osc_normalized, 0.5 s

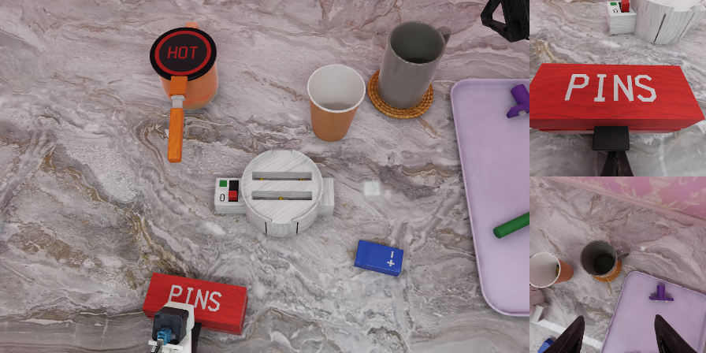R 438 -270 260, 52 18 -84, 33 -94 1, 64. L 105 111 29, 79 -15 -59, -17 -99 3, 0. Camera -5 1 723, 45 2 -89, 1 -100 -2

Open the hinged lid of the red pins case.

[0.000, 0.000, 0.000, 0.000, 0.000, 0.000, -0.36, 0.056, -0.010, 0.146, 0.015, 0.074, 0.002, 1.00]
